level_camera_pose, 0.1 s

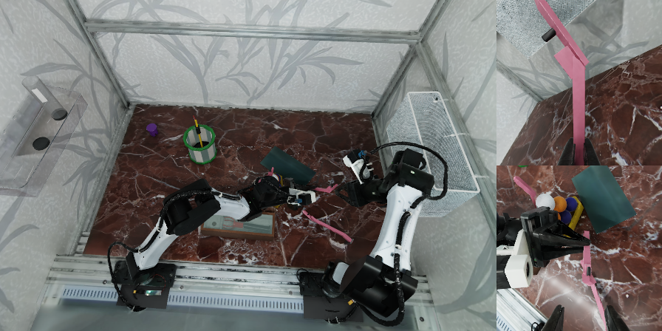R 286 743 357, -46 81 37, 85 28 44, 32. L 222 846 413, 96 8 25, 15 60 -79, 8. Camera 972, 0 86 51, 100 0 0
R572686339454581537585528544032 L556711353596508525515560421008

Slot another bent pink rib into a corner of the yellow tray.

L555712353596509526515560421000
